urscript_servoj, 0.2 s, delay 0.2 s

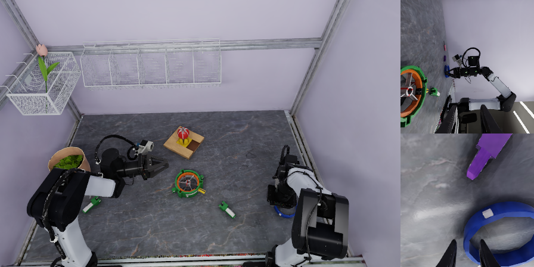R joints -14 89 48 -49 0 -1, 231 -361 17, -1 1 -100, -23 -97 -1, 28. L joints -13 109 41 66 70 -84, 342 64 159, 13 -99 1, -6 0 100, 29. Camera -106 -60 888, 63 -1 -78, -2 -100 -1
servoj([-0.2443, 1.5513, 0.8394, -0.8587, -0.0050, -0.0240]) # right
rq_move(178) # right
servoj([-0.2193, 1.8954, 0.7227, 1.1472, 1.2239, -1.4744]) # left
rq_move(175) # left

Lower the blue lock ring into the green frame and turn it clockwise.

servoj([-0.2337, 1.5542, 0.8415, -0.8356, -0.0027, -0.0226]) # right
rq_move(177) # right
